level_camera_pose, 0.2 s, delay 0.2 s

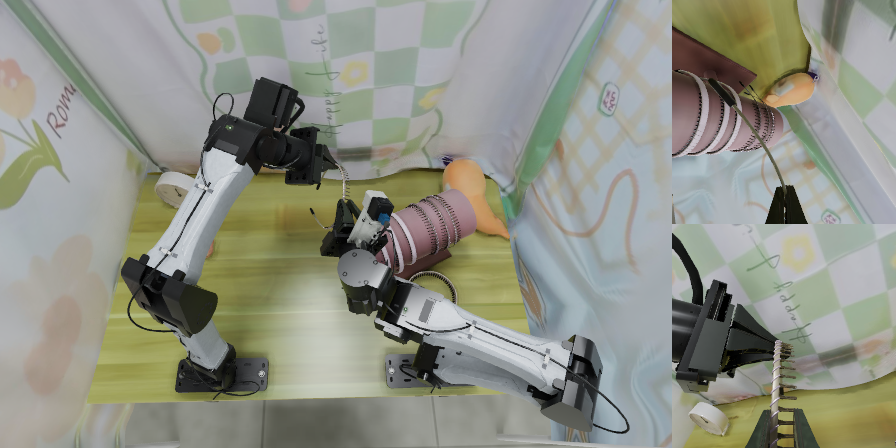R 4 628 357, -16 8 98, 90 42 11, 16. L -21 643 456, 64 72 26, 11 -42 90, 3. Camera 954, -2 89 45, 100 2 0
R501657339484508598590542511016 L495661364564572526511458590003

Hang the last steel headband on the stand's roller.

R501657339485508598590542510000 L493659364564572527511457590032
